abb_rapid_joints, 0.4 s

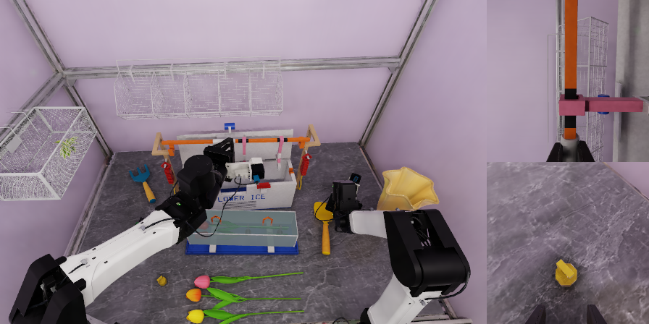R joints 1 101 44 13 24 22, 415 -371 41, 65 -40 -64, -53 -85 0, 35. L joints -40 89 68 23 -20 90, 421 26 346, 94 -34 0, 0 0 -100, 14. Camera -62 11 809, 67 -3 -74, -5 -100 -1
T_ROB_R: MoveAbsJ [0.8,101.5,43.6,13.2,24.1,21.8], vmax, fine, tool0;
T_ROB_R: g_MoveTo 35.3;
T_ROB_L: MoveAbsJ [-39.6,89.5,68.0,22.5,-19.9,90.4], vmax, fine, tool0;
T_ROB_L: g_MoveTo 13.6;

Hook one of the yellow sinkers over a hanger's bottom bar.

T_ROB_R: MoveAbsJ [-0.9,107.8,46.8,16.8,23.7,21.4], vmax, fine, tool0;
T_ROB_R: g_MoveTo 35.6;
T_ROB_L: MoveAbsJ [-40.9,90.8,67.2,24.6,-23.7,90.5], vmax, fine, tool0;
T_ROB_L: g_MoveTo 0.0;
